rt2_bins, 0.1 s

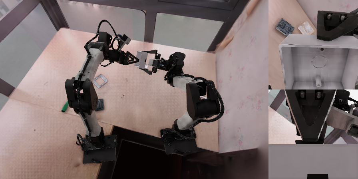R 360 -58 270, 34 94 7, 69 -30 66, 86. L 367 -14 271, -5 -94 -35, -69 -22 69, 94. Camera -142 23 865, 48 -3 -88, -10 -99 -2

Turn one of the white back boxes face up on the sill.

0 127 128 129 128 126 130 133 127 124 127 129 129 126 0
